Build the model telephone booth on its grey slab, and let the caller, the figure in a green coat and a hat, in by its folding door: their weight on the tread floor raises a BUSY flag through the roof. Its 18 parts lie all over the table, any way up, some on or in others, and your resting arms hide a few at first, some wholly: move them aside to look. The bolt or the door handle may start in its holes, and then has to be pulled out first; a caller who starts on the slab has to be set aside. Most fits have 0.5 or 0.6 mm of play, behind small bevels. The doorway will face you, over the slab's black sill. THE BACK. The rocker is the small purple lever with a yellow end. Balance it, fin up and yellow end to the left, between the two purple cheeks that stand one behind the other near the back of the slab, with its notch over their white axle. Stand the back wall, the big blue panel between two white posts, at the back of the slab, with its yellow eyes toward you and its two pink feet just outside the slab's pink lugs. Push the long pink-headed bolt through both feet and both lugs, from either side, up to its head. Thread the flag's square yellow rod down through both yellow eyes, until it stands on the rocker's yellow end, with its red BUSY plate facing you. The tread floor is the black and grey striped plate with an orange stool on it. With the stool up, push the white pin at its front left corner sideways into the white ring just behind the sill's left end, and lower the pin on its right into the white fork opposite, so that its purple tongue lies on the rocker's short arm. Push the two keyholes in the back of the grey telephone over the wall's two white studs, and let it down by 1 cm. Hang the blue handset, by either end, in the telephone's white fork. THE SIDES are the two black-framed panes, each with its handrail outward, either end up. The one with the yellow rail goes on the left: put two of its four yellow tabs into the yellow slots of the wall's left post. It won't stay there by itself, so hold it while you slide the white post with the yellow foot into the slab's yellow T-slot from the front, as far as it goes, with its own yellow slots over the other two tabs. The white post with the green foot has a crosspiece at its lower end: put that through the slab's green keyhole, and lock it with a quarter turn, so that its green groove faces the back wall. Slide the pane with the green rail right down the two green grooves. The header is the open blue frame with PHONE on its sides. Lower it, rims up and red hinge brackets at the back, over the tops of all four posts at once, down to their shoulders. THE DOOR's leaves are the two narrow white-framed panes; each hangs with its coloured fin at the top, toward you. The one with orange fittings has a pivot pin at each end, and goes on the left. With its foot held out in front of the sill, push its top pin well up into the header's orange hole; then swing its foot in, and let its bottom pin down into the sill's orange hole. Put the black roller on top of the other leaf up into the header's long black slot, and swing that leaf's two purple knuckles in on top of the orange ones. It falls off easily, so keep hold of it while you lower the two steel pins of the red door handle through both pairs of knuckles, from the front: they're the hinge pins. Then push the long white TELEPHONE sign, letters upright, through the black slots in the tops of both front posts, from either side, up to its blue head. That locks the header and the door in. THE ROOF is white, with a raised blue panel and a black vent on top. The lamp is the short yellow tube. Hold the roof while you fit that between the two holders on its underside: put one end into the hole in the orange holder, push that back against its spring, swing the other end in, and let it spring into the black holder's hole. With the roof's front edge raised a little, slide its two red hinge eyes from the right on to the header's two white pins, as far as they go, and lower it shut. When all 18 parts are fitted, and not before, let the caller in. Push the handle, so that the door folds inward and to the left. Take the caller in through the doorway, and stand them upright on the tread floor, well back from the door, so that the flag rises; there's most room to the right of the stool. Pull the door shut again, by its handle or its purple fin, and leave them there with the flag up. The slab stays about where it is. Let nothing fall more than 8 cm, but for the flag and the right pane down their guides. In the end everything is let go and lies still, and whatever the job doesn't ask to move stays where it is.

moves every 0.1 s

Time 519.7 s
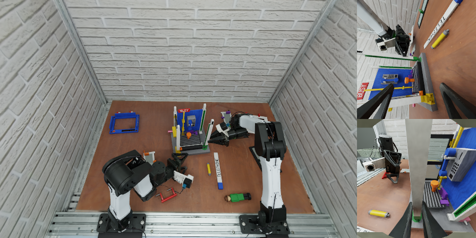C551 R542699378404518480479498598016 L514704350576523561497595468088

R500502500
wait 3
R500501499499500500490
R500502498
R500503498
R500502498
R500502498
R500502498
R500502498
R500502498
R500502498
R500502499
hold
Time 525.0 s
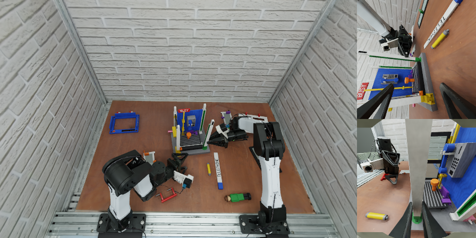C551 R541702378403514482482501598016 L514704350576523561497595468088

R501498498502498497490
R502495498502499497490
R502492498502499497490
R502490498502499497490
R501487498502498497490
R501484498502498497490
R501482498502498497490
R501480498
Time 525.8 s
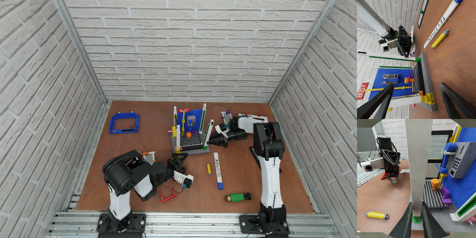C551 R541702378403515481480500598016 L514704350576523561497595468088

R501482497
R501484497
R501485498
R501487498
R501488498
R501490498
R501489498
R501490497
R501490497
R501490498
R501489498
R501490497
R501490498
R501490498
R501490498
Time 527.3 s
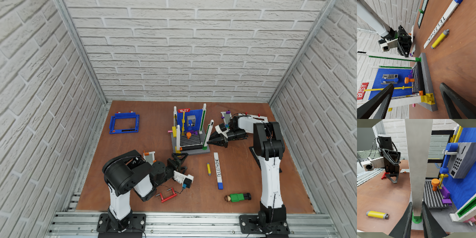C551 R541702378403516480480499598016 L514704350576523561497595468088

R501490498
R501490498
R501490499
R501490499
R501490499
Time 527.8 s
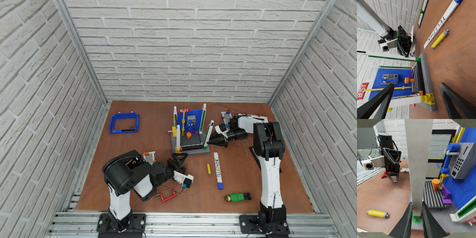C551 R541702378404517479479498598016 L514704350576523561497595468088

R501490499
R501490499
R501491499
R500492499499502500490
R499493499
R499495499499503499490
R499496500498504499490
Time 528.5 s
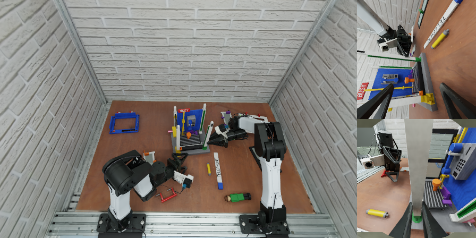C551 R541702377404519480479496598016 L514704350576523561497595468088

R498497501497504500490
R498499501496504500490
R498500502495505501490
R498502502495505501490
R499501502495504502490
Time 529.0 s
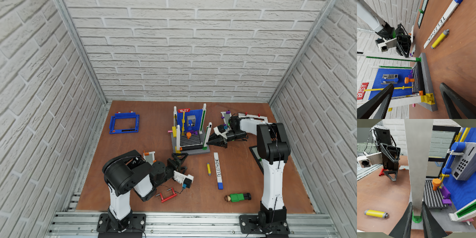C551 R541702377404523483481495598016 L514704350576523561497595468088

R499501502495503502490
R500500502495503503490
R500499501496502503490
R500499501496502504490
R500498501496502504490
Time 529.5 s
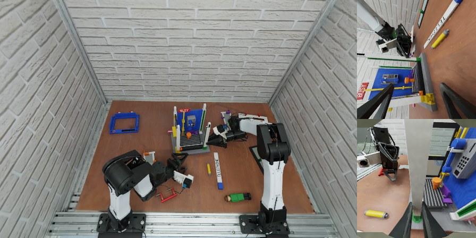C551 R540702377404524483482497598016 L514704350576523561497595468088

R500498501496502504490
R500498501497502504490
R500497500497502504490
R500497500498501503490
R499496500
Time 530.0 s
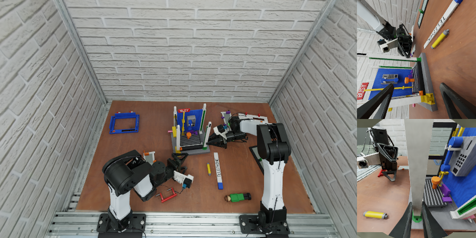C551 R541703378404522484484498599016 L514704350576523561497595468088

R499496499
R499496500
R499497500
R500499500
hold
R500501500499501502490
R500502501
R500503501
R500503500
R500503500
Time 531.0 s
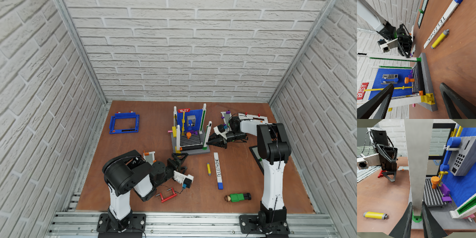C551 R541703378403521485484499599016 L514704350576523561497595468088

R500503500
R500503500
R500503500
R500503500
R500503500
R500503500
R499503500
R499503500
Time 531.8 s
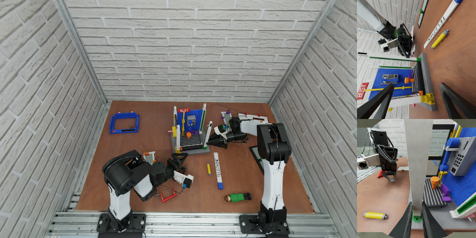C551 R541703378403520485485499599016 L514704350576523561497595468088

R499503500
R499503500
R499503500
hold
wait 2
R499500507502503499490
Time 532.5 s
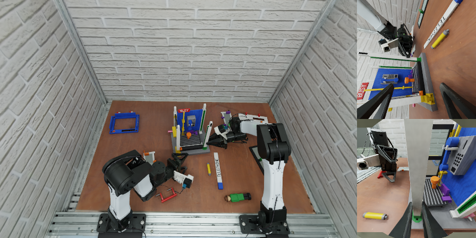C551 R541703378403519486485500599016 L514704350576523561497595468088

R499500514504506500490
R499499513505507499490
R497498512507506496490
R497497512508506495490
R497495513508507495490
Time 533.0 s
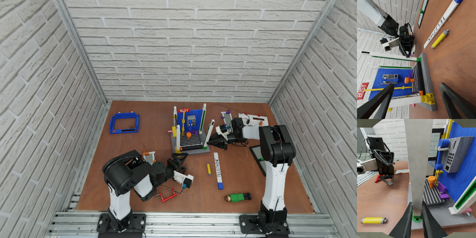C551 R542703378401514492492503600016 L514704350576523561497595468088

R497494515509509495490
R497492517510511495490
R497490517510513496490
R498489518509515496490
R498489517508517496490
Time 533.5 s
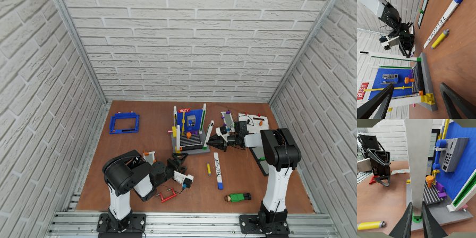C551 R541703378401515501502501600016 L514704350576523561497595468088

R499489516507519496490
R500490515506519497490
R501490515505520497490
R501491514504520498490
R501492513504520498490
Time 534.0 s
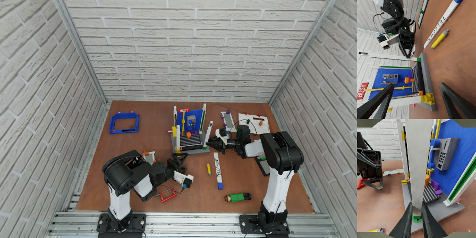C551 R541703378403517517518500598016 L514704350576523561497595468088

R502492513504520498490
R502492513503520498490
R503492512503520499490
R503493512503520499490
R504494511502520499490
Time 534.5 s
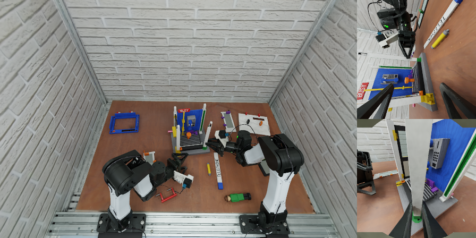C551 R541703377407518533533499594016 L514704350576523561497595468088

R504493511502520499490
R504493511502520499490
R505494511502520499490
R505495510501520499490
R506495510501520499490
